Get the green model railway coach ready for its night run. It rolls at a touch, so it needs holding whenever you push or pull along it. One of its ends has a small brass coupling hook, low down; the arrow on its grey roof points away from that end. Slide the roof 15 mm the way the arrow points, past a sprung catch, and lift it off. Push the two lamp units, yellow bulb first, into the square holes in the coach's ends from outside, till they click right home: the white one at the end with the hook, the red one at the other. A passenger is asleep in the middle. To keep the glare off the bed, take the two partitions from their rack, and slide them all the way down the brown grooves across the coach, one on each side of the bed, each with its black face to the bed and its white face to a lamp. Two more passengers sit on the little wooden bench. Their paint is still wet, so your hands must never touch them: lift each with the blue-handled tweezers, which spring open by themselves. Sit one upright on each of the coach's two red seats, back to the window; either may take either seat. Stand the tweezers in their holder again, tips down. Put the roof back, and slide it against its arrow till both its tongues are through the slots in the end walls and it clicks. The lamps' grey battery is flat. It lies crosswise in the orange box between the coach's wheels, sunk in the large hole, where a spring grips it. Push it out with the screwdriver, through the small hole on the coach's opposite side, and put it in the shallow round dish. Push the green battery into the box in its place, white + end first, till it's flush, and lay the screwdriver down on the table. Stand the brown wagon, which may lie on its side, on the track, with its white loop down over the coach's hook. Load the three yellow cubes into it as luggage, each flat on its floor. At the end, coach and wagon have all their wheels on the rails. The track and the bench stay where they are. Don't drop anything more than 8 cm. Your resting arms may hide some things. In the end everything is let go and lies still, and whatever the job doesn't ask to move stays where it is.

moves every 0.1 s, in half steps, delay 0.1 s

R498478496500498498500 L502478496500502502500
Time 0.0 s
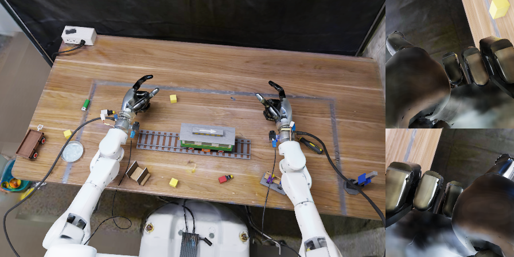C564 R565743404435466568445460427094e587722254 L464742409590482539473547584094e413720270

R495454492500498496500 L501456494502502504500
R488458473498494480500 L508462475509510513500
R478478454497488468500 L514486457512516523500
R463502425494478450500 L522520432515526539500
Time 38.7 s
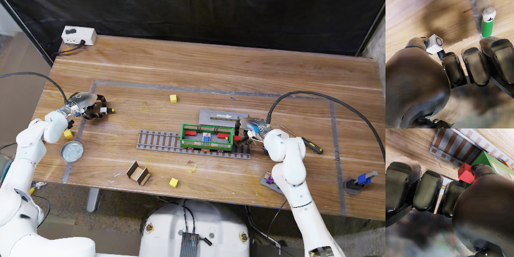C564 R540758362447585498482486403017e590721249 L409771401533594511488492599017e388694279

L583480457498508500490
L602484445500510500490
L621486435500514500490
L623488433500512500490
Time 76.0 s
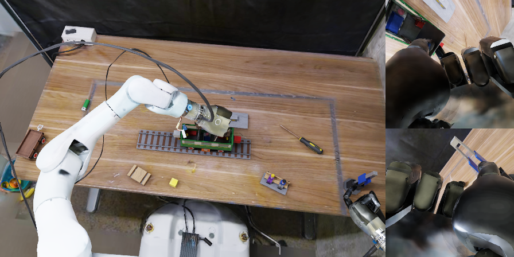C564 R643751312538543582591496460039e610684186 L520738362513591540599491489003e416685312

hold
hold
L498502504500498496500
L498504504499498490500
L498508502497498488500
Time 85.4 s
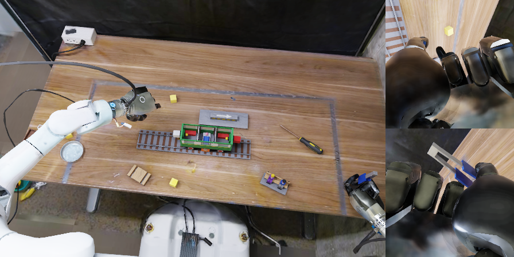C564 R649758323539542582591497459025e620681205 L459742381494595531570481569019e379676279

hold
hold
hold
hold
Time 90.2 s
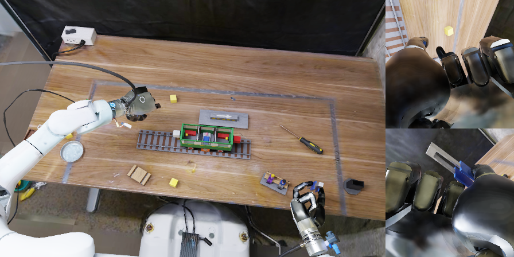C564 R592737310560522577580495440016e607673177 L459742381494595531570481569019e379676279

R359506466480512520500
R357508466478510522500
R380502476481508518500e515544539
R400496484487506515500e521552552
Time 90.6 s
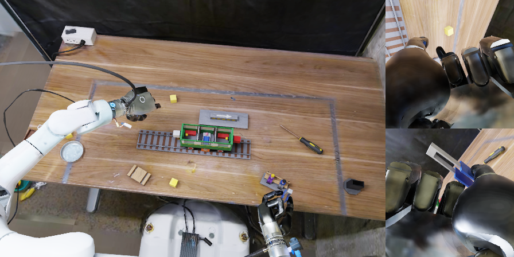C564 R568740302564540566574494433016e607676178 L459742381494595531570481569019e379676279

R431504496493500509507
R460514499497500506507
R488512503e513518529
R496506502e516506527
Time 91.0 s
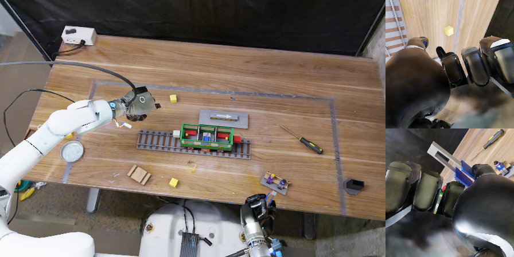C564 R560742301563546563573494432019e609682184 L459742381494595531570481569019e379676279

R496498504
hold
hold
hold
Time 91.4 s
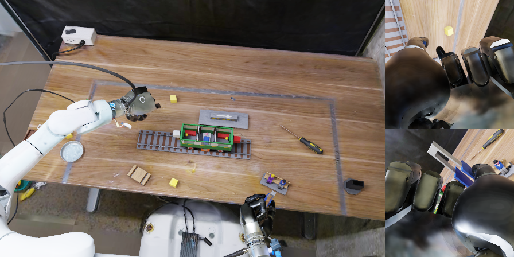C564 R559741302562546564573494432019e611682187 L459742381494595531570481569019e379676279

R518500519502498500500
R535500535502496498500
R550498548504494496500e533472533
R557496551504494498500e533470531
R557496555504494496500
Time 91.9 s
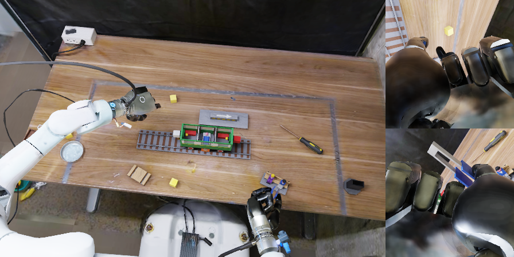C564 R567742310560545566576496435019e614679190 L459742381494595531570481569019e379676279

R539496535
R539496535502496498500
R540500541502494500500
R550498542
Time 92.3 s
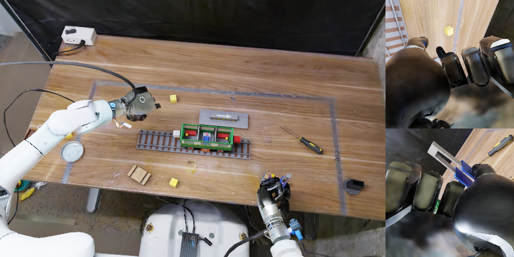C564 R575741318558543569578496437019e616676193 L459742381494595531570481569019e379676279

R537498531502498498500
R528500526
R524504522502498500500
R520506520
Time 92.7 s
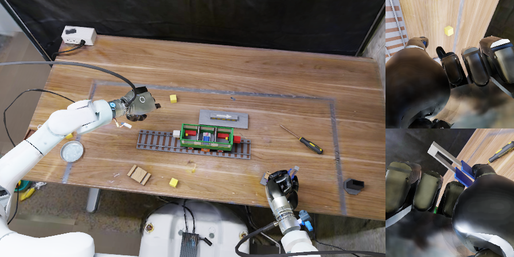C564 R581742323558543570578495438019e617676194 L459742381494595531570481569019e379676279

R513502515
R507506507
R500510504
R500516502
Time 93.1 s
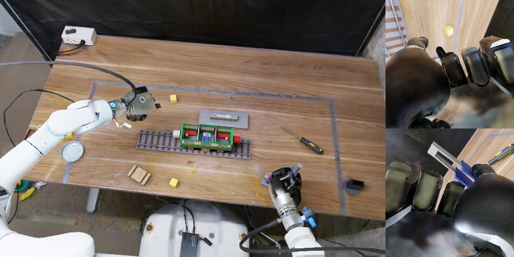C564 R583744324558542570578496438019e617677195 L459742381494595531570481569019e379676279

R498516502
R498516502
R498512502
R500504502
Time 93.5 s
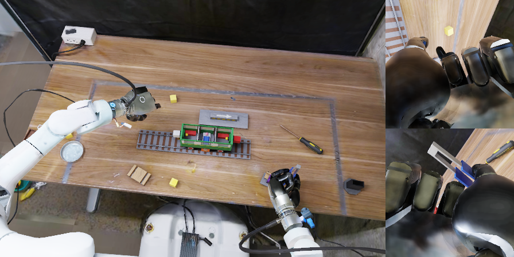C564 R583747325557543570578496438019e617678196 L459742381494595531570481569019e379676279

hold
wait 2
R498508500500498500500
R498514500
R498516498
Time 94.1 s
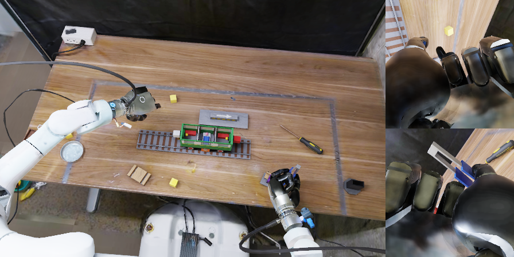C564 R583748325557542570579496438019e617679196 L459742381494595531570481569019e379676279

R498516498
R498516500
R500516500
R500512502
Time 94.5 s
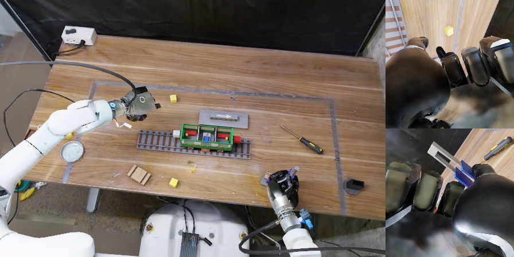C564 R583751325557542570579496439019e617680197 L459742381494595531570481569019e379676279

R498508500
R498504500
hold
hold
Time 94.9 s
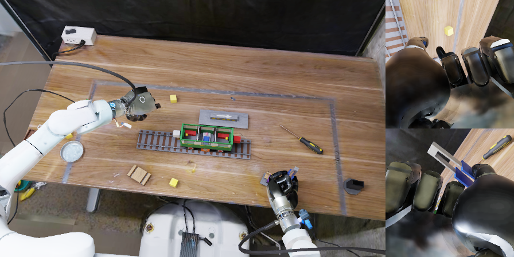C564 R583752325557542570579496439019e617681197 L459742381494595531570481569019e379676279

hold
hold
R498500500500498500493
R498500500500498500493
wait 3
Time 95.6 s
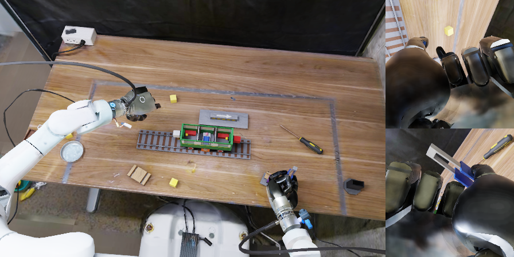C564 R583752325557542571579496439017e617680197 L459742381494595531570481569019e379676279

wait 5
R500474500
R500450500
R500412500
R502390498
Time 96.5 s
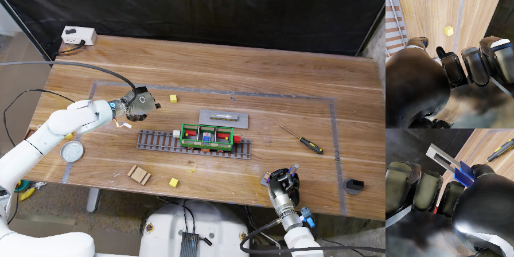C564 R583743325556543571580496440017e618676195 L459742381494595531570481569019e379676279

R496380500
R492384503502500498500
R467412517507496493500
R448434529513494491500
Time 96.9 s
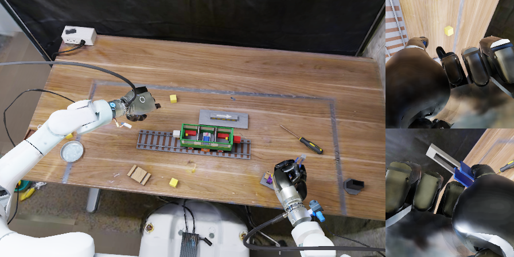C564 R580722326557540572580495440017e619670194 L459742381494595531570481569019e379676279

R414466546517488489500
R387480560523484488500
R371492565521480486500
R367490570519480486500e501594650
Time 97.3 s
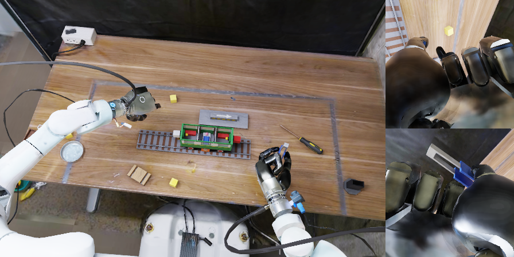C564 R562718335554528580583497445017e623676211 L459742381494595531570481569019e379676279

R370486575517480485500e452666574
R353484587515482493500e416718555
R314476602510478501500e389730592
R283470613503474506500e369714632
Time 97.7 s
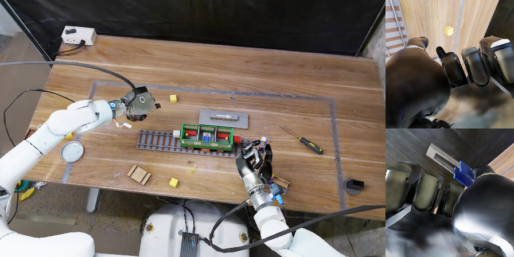C564 R551721343551521584586491450017e618691228 L459742381494595531570481569019e379676279

R267464616495472510500e350686665
R267460614487470515500e341646684
R284454605483474517500e343598682
R325452589483480517500
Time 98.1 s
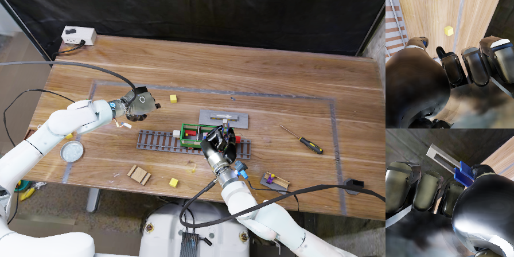C564 R516723360537534587593492464017e598715247 L459742381494595531570481569019e379676279

R389466568489488511500
R424484549491492509500
R458512526494496504500
R477528510
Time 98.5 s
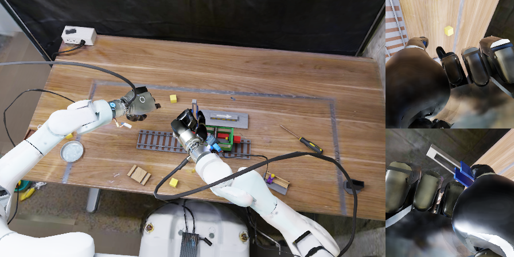C564 R500720370529542586595495470017e582720264 L459742381494595531570481569019e379676279

R492524501
R496514498
hold
hold
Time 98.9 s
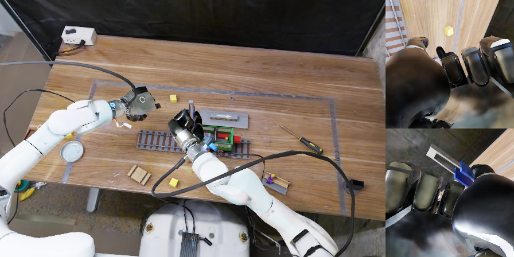C564 R499723370529542586595495470017e582720264 L459742381494595531570481569019e379676279

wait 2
R500520498500498500500
R502542496500496500500
R504558496
R504558496
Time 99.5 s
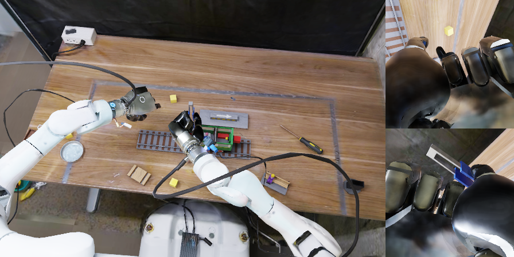C564 R499729370528542587596496471017e584720262 L459742381494595531570481569019e379676279

R502546498
R500530498
R500524500
R498520502
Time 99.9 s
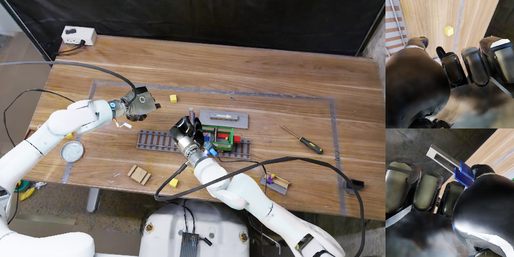C564 R499735370528542586596495471017e585720260 L459742381494595531570481569019e379676279

R500522502
R500520500
R500516500
R498516502
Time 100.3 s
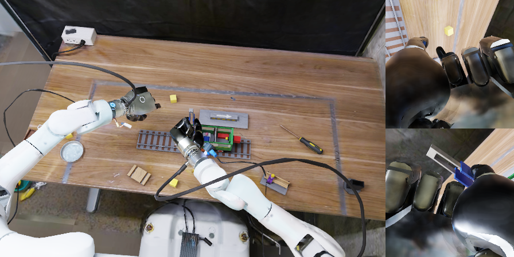C564 R499738371528542586596495471017e586721260 L459742381494595531570481569019e379676279

R497514506
R497512506
R496504504
hold
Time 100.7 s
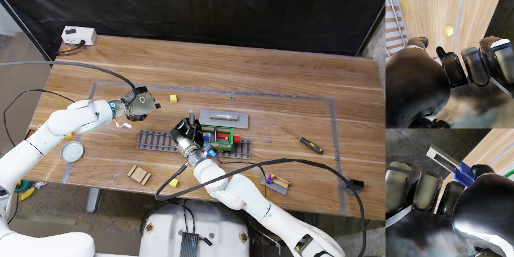C564 R499741372528542586596495471017e585721260 L459742381494595531570481569019e379676279

hold
hold
R498500500500500500508
R500500500500500500508
hold
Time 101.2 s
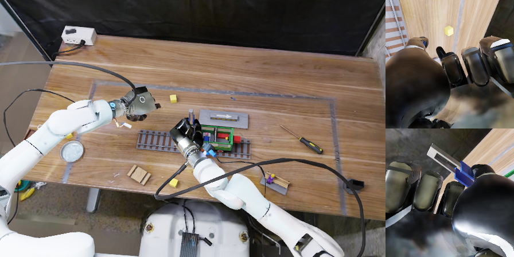C564 R499741372528542586596495471019e585721260 L459742381494595531570481569019e379676279

hold
hold
hold
R502500500
R504500498
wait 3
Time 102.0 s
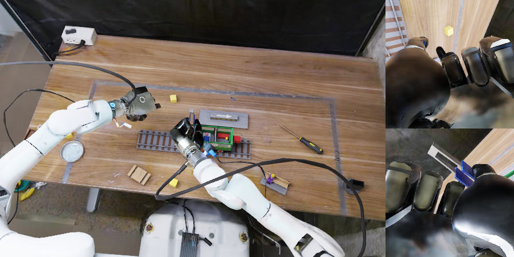C564 R499741372528542586596495471019e585721259 L459742381494595531570481569019e379676279

hold
Re484514479
Re469524465
hold
R498502498
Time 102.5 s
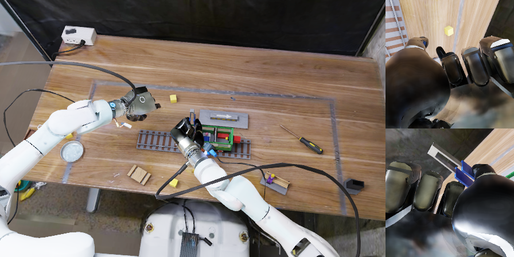C564 R499741371528542586596495472019e583723257 L459742381494595531570481569019e379676279

R502498502
R502498504
hold
hold
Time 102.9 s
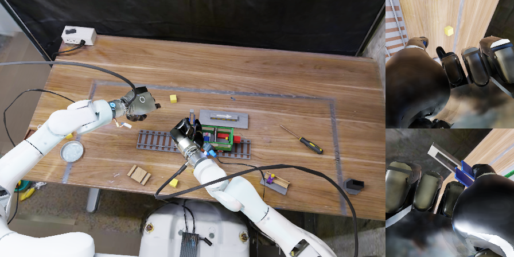C564 R499740372528542586596495471019e582723256 L459742381494595531570481569019e379676279

hold
hold
hold
hold
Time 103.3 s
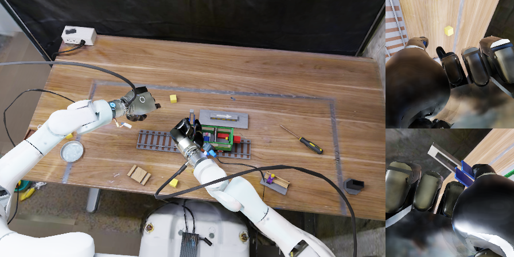C564 R499741372528542586596495471019e581724256 L459742381494595531570481569019e379676279

R502486500
R504472500
R502448502
R500434504
R502428504
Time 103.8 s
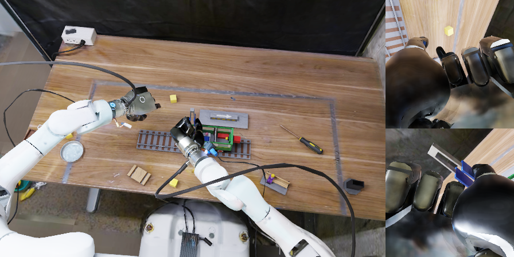C564 R500734371528543586596494472019e581723257 L459742381494595531570481569019e379676279

R502434500
R518456480502504502500
R531476459502506502500
R552496423500512500500
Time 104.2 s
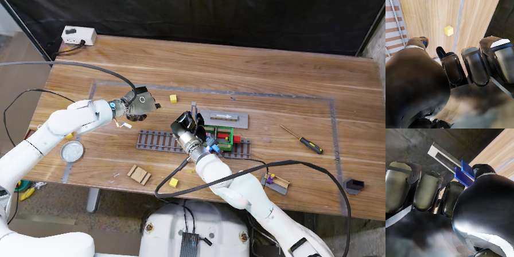C564 R503725368529542586595496470019e581724254 L459742381494595531570481569019e379676279

R568506400500514500500
R572508383498516500500
R578512379498516500500
R546510422498510500500
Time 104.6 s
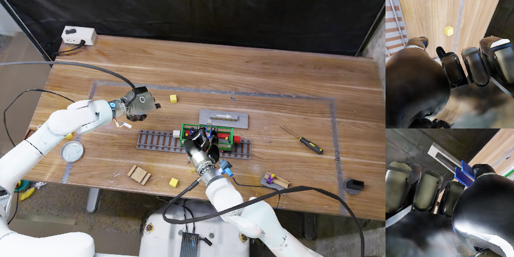C564 R517724348539541583591496459019e587724240 L459742381494595531570481569019e379676279

R515514467
R503504494
hold
hold
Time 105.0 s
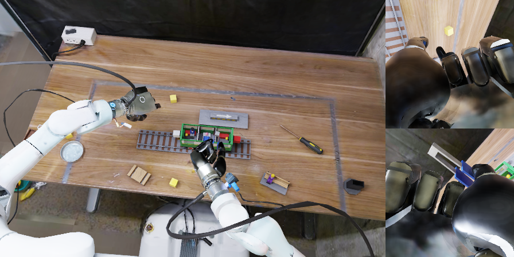C564 R519726344540542581591495458019e590723233 L459742381494595531570481569019e379676279

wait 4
Re522488520
Re539478537
R501496506
R500498504
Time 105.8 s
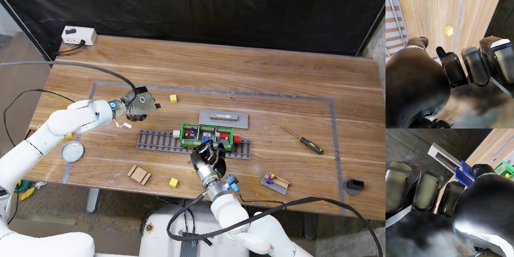C564 R519725344540542582590496458019e593721235 L459742381494595531570481569019e379676279

hold
R500504498
hold
hold
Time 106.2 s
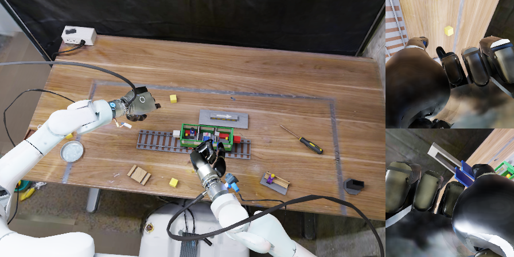C564 R519726344540542581591496458019e594721236 L459742381494595531570481569019e379676279

hold
hold
hold
hold
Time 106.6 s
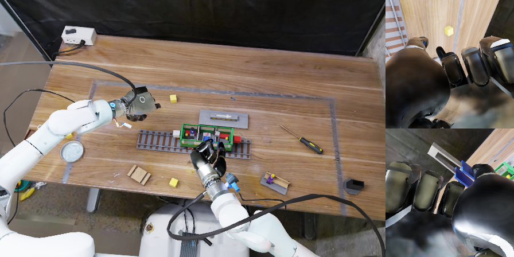C564 R519726344540542581591496458019e594721237 L459742381494595531570481569019e379676279

R500478500
R500456500
R500458502
R500476504
R500496502
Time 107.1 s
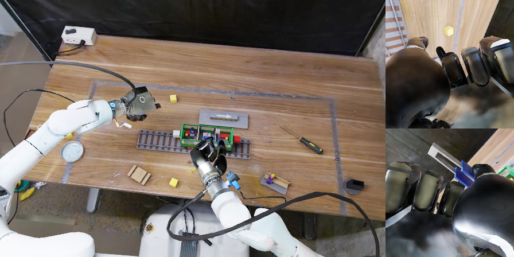C564 R519721343540542581591495458019e592722238 L459742381494595531570481569019e379676279

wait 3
R521510490500502500500
R540522478500506500500
R567544460498510500500
R582558447498514500500
